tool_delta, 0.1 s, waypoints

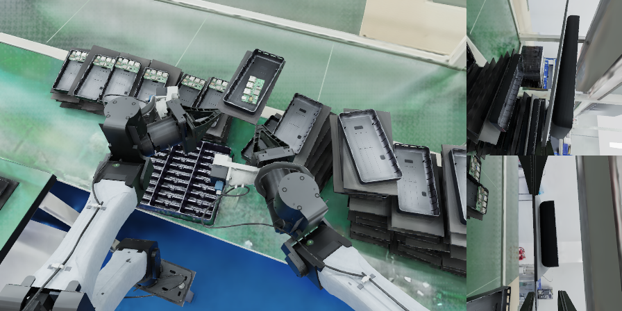R 55 475 323, -23 0 97, 3 -100 1, 19. L -36 484 378, 86 7 51, 2 -100 9, 1. Camera 758, 0 87 50, 100 0 0

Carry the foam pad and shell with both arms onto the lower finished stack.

R499491521494499490499 L500499501500501501499
